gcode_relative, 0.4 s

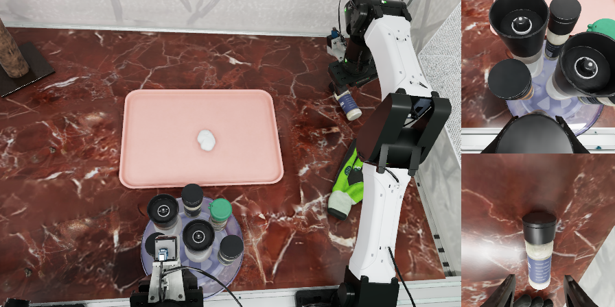R 501 -395 71, 5 -26 -97, 28 -92 26, 51. L 68 35 122, 67 -2 -74, 0 -100 3, 38. Camera 7 -1 711, 43 -11 -89, -6 -99 10

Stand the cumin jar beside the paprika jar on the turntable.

T1 G91 G1 X-0.6 Y0.3 Z-1.0 A0.1 B0.2 C0.0 S50.9
T2 G91 G1 X0.1 Y0.1 Z-0.4 A0.4 B0.1 C-0.2 S0.0
